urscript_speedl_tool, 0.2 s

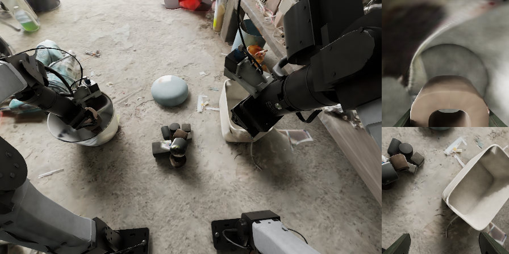R 143 289 210, -13 90 41, 74 -19 65, 74. L -344 475 294, 14 97 22, 80 2 -59, 69. Camera 557, 4 87 49, 100 -4 0

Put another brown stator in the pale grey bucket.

speedl(in_tool([0.056, -0.124, 0.063, 0.14, 0.04, -1.43]), a=5) # right
rq_move(51) # right
speedl(in_tool([0.016, -0.014, -0.057, 0.09, 0.01, 0.01]), a=5) # left
rq_move(35) # left
